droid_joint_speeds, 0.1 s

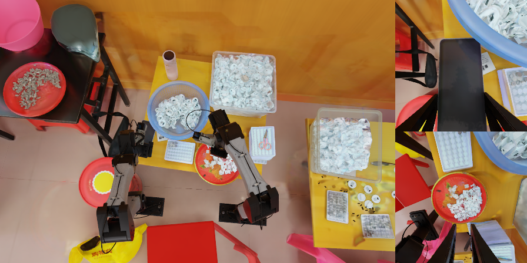R joints 27 91 83 -80 -4 -50, 249 -91 167, 2 8 -100, 98 -22 0, 26. L joints 9 65 30 -24 10 14, 272 244 62, 54 -8 -84, -14 -99 0, 75. Camera -16 -22 1238, 30 2 -96, 9 -100 1

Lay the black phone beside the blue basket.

[0.00, 0.00, 0.00, 0.00, 0.00, 0.00, 0.72, -0.08, 0.27, -0.21, 0.52, -0.05, -0.09, 0.34]
